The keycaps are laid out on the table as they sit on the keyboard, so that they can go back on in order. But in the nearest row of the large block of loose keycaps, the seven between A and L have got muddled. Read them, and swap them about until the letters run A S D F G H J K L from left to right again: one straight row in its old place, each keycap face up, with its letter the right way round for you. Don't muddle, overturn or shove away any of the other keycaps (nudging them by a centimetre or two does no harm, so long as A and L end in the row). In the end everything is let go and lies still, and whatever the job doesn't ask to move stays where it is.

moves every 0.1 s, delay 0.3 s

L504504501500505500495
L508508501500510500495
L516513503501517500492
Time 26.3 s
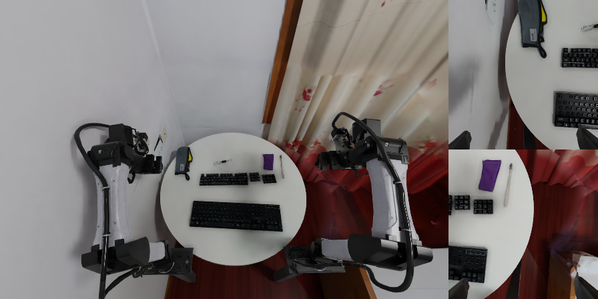C549 R599643353498588547600501502092 L423643352500589546600498503092

L523515505503523499492
L532519505504527499492
L538520504504530498492
L530512502504523498492
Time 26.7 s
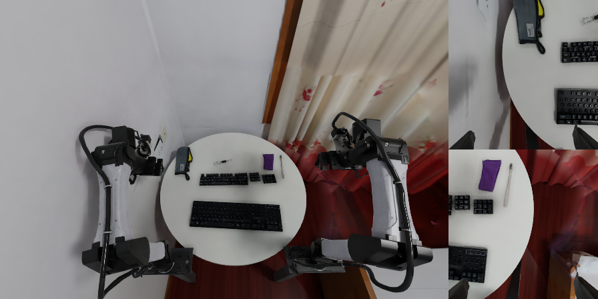C549 R599643353498588547600501502092 L425649353504590542600498493082

L529512502504522498492
L532515504505524498492
L527511502504519498492
L529513502503521498492
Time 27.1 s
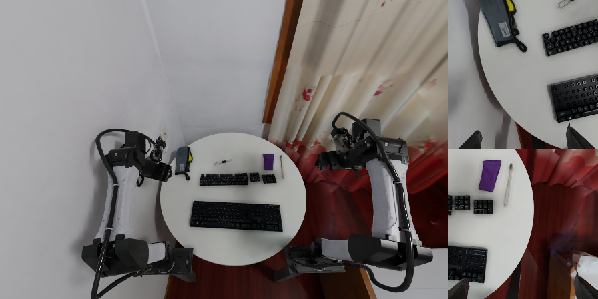C549 R599643353498588547600501502092 L433656355514590541596497472071

L532516504504523498492
L527513503503519498492
L528517502502520498492
L532520505503523498492
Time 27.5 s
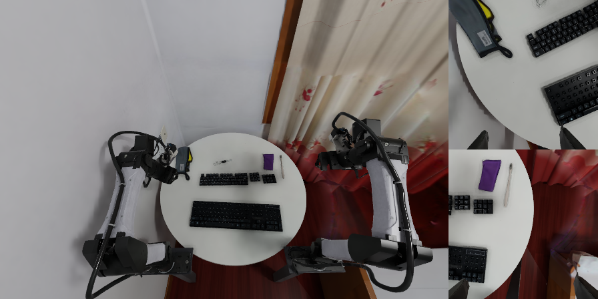C549 R599643353498588547600501502092 L442663356523589538588498452058

L527517503501520498492
L528519502501521497492
L532520505502523497492
L528516502502519497492
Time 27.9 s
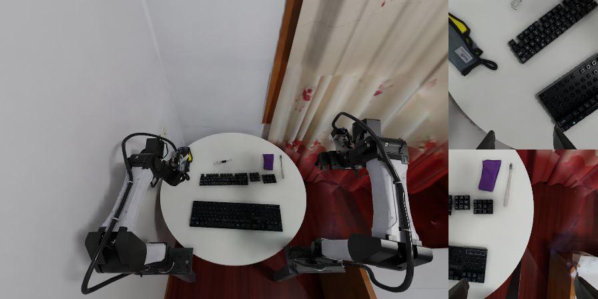C549 R599643353498588547600501502092 L448669358529589534579498438048

L529519502501521497492
L532519503502523497492
L527516502502519497492
L528519501501521497492
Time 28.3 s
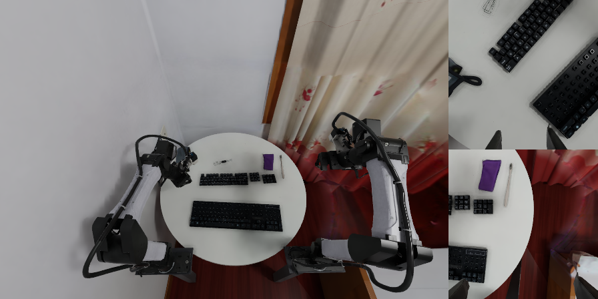C549 R599643353498588547600501502092 L456676359536589528565498424034

L532519503502523496493
L528516502501520496500
L529518501501521496500
L532519503503523496500
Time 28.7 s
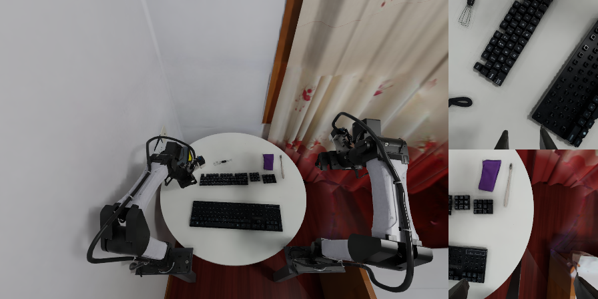C549 R599643353498588547600501502092 L464684361541589520548498413023

L528515502502519496500
L526514501502520496500
L526510504503520496500
L526509505503520496500
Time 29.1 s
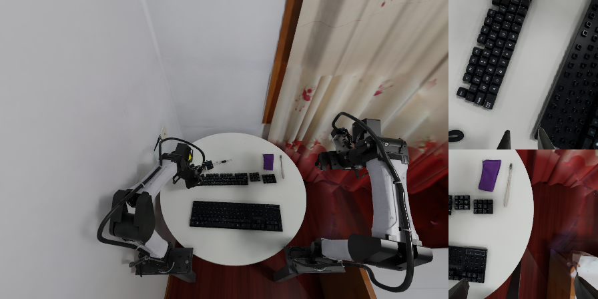C549 R599643353498588547600501502092 L471692362544589510531496405022

L525504508504518495500
L523498510506515494500
L522497510505513494500
L519496509505511494500
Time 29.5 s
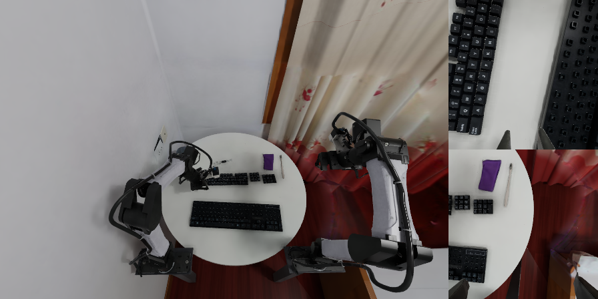C549 R599643353498588547600501502092 L476699361545590501515494401022

L515496508504508495500
L513496508504505495500
L512498508504504495500
L512500507504503495500
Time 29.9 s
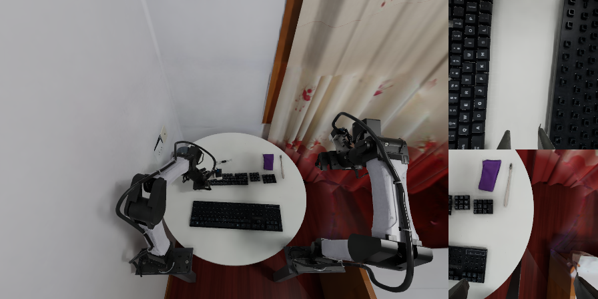C549 R599643353498588547600501502092 L479701361545589498506494400022

L510502504502503495500
L509502500500503496500
L508503497499503497500
L508501498500503497500
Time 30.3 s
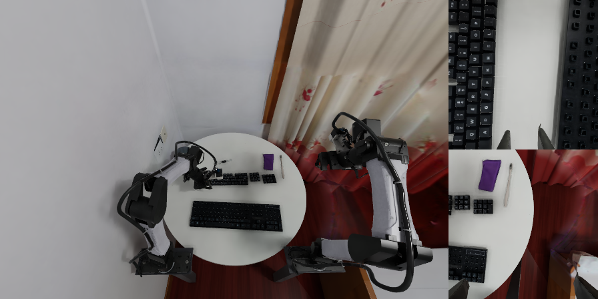C549 R599644353498588547600501502092 L480701364546589501505499400022

L508500498500503496500
L508500498500503496500
L507500498500503497500
L506500498500502497500
L505500498
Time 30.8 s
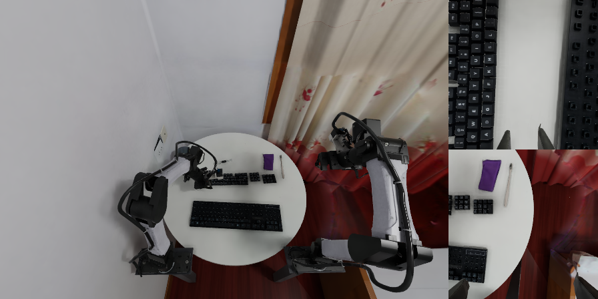C549 R599644353498588547600501502092 L480702364547588501504498400022

L502500499
hold
hold
hold
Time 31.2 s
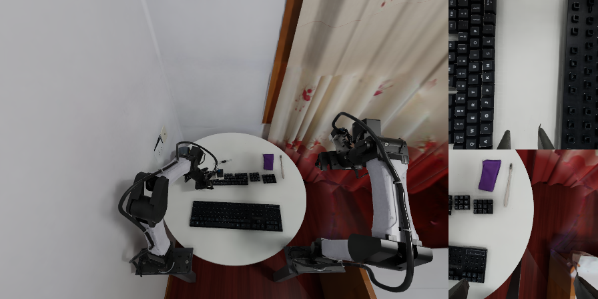C549 R599644353498588547600501502092 L482702363549587500502498400022

hold
L508507511
L515514522
L518514525
L518507528
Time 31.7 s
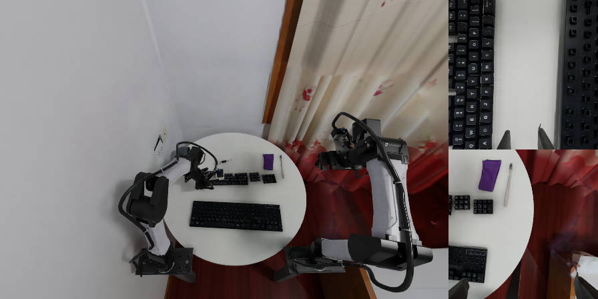C549 R599644353498588547600501502092 L482703364550587500502498400022

L517501529503498499500
L516501528504498499500
L513501523503498500500
L511500520502498500500
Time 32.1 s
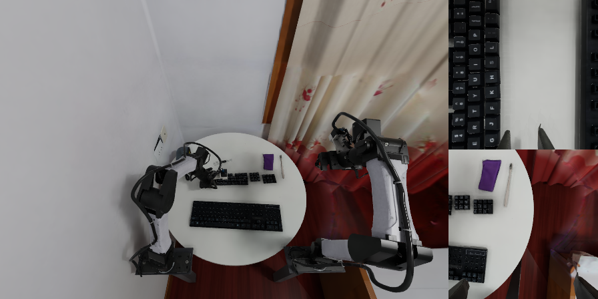C549 R599644353498588547600501502092 L487710370549587497500497400022

L509497518502498500500
L506499514502497500500
L504500511502497500500
L503502509502498500500
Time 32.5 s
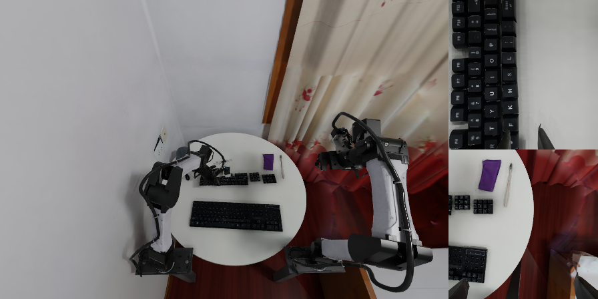C549 R599644353498588547600501502092 L490712374549587497500497400022

L501505507
L501506506
L500505504
L500503503
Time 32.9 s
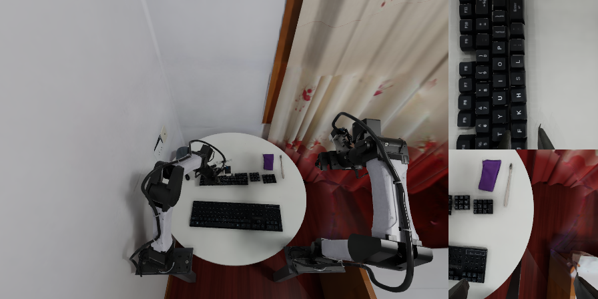C549 R599644353498588547600501502092 L491713376550587499500499400022

L499501502
L499501502
L499501502
L499501502
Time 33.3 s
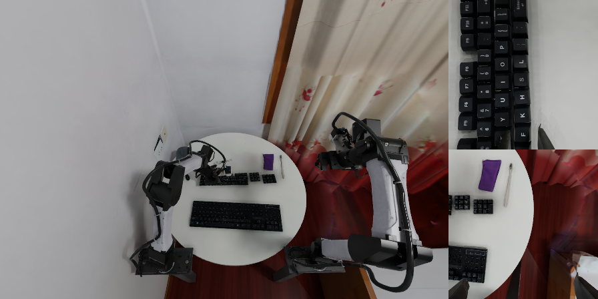C549 R599644353498588547600501502092 L491714376550587499500499400022

L499501502
L499501502
L499500502
L500500502
L500499502
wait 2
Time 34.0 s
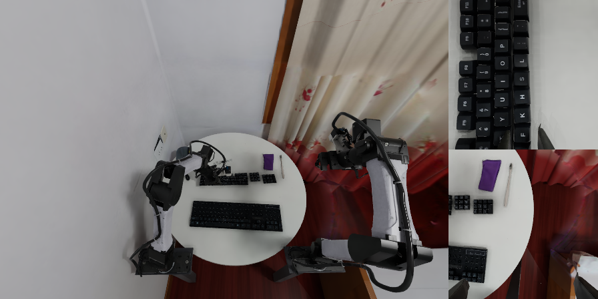C549 R599644353498588547600501502092 L491715376550587499501499400022

hold
L501502501
L501505500499500500500
L501507498
L501506498498500500500
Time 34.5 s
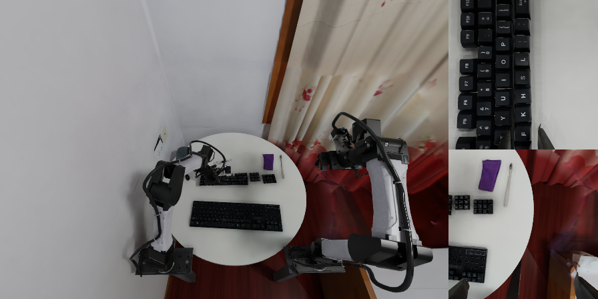C549 R599644353498588547600501502092 L491715377549587500502499400022

L501503498
L500502498
L500502498
L500502498
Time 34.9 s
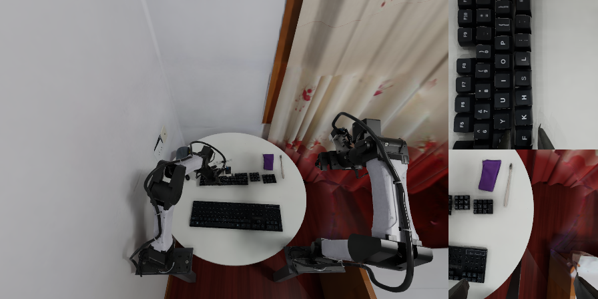C549 R599644353498588547600501502092 L491716377549587499502498400022

L500502498
L500502498
L500502498
L500502499
hold
L501497500
L501497500
L501497500
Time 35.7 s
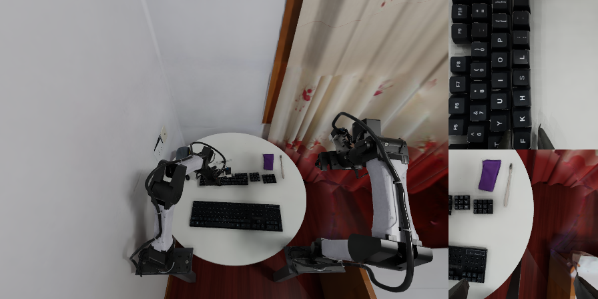C549 R599644353498588547600501502092 L491718376549587498502497400022

L501497500
L501497500500500499495
L501497500500500499495
L501497500500500499492
L500497500500500499492
L500498500501500500494
L500498501501500500495
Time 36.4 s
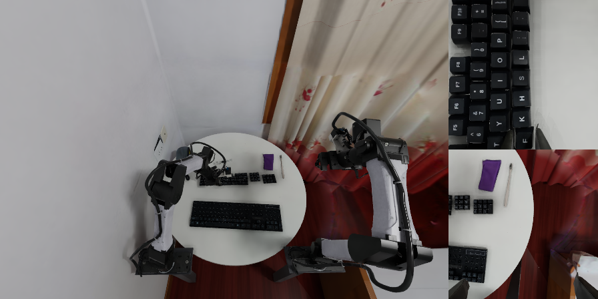C549 R599644353498588547600501502092 L491718376549587498502497400016

L500498501501500500495
L500498501501500500506
L500498501
L501488504503500499500
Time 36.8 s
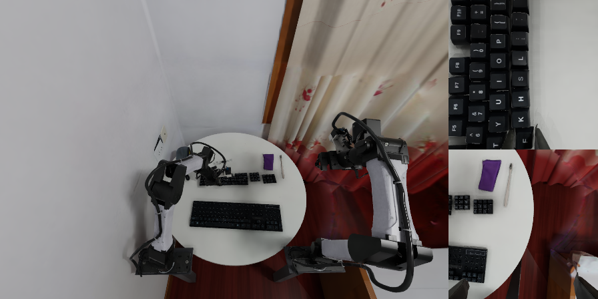C549 R599644353498588547600501502092 L491718376549587498502496400016

L503478508506500498500
L503472509508500497500
L503469509508500497500
L503476507507500498500
L502483506505500498500
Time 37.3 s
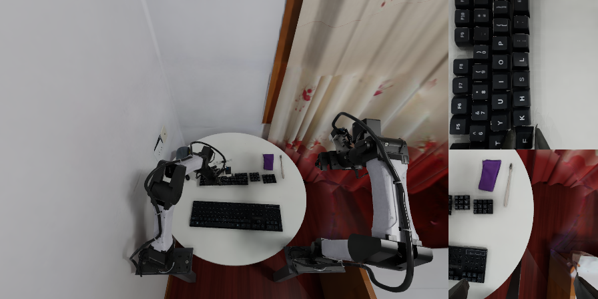C549 R599644353498588547600501502092 L491715377550586500502499400016

L501486501
L500485497502500500500
L498492484499500501500
L497501475497500502500
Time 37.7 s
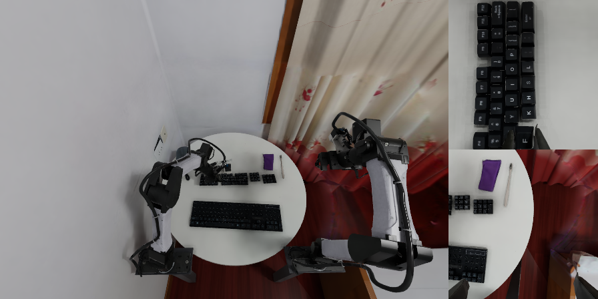C549 R599644353498588547600501502092 L492710378552586504502503400016

L495510470496500503500
L495511477496499503500
L496513488498499502500
L497513495
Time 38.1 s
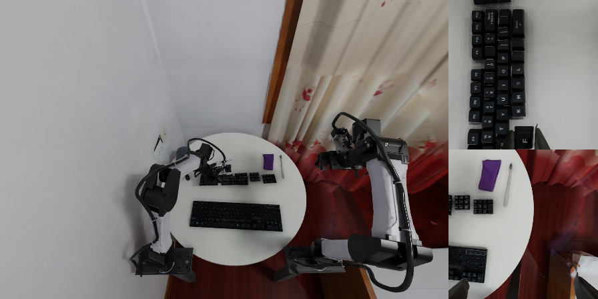C549 R599644353498588547600501502092 L492708372551586502501501400016

L497515496499499502500
L496515495498500503500
L496514496498500503500
L496517496498500503500
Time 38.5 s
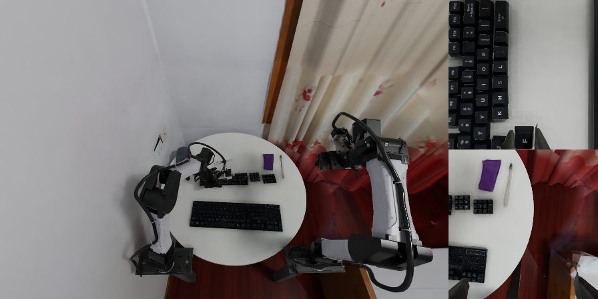C549 R599644353498588547600501502092 L492711370551586501502500400016

L496520496498500503500
L496523495497500503500
L495525493496500504500
L495523493496500504500
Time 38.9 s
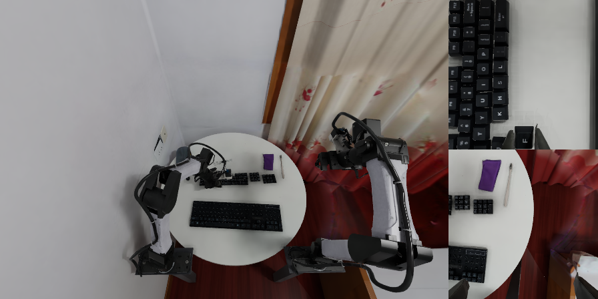C549 R599644353498588547600501502092 L492711370552586502502501400016

L495520493497500503500
L496517494497500503500
L495517494497500503500
L496516495497500503500
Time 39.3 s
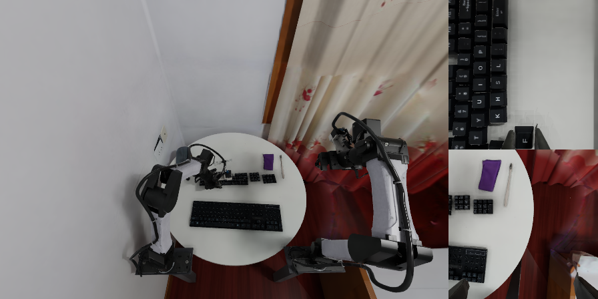C549 R599644353498588547600501502092 L492713370551586502502501400016

L496516494497500503500
L496513495497500503500
L497508497
L499503500
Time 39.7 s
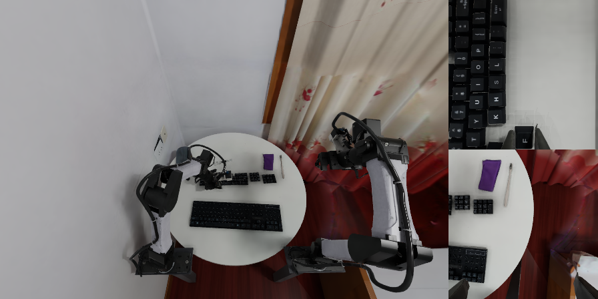C549 R599644353498588547600501502092 L491715369551586500502499400016

hold
hold
hold
hold
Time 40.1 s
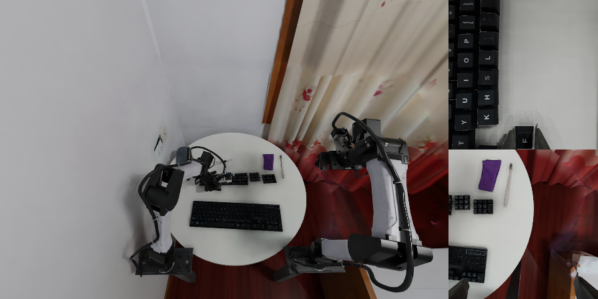C549 R599644353498588547600501502092 L491717368549587499502498400016

L500499500500500500514
L500499500500500500505
hold
hold
hold
